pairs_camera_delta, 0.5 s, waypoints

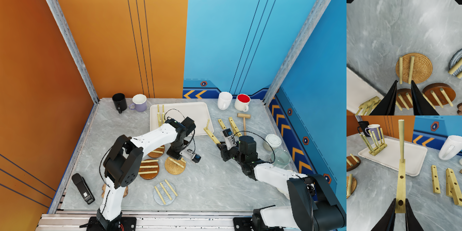R 237 148 906, -42 -23 88, 87 -38 32, 18. L 28 201 888, 9 62 78, -52 70 -49, 28. Camera 874, 0 -65 -76

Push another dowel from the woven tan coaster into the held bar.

R: position x=+0 y=+0 z=+0 rotation rx=+0.0 ry=+0.1 rz=+0.0 grip=-18 | L: position x=-11 y=+13 z=+0 rotation rx=-1.8 ry=-3.1 rz=+5.1 grip=+1
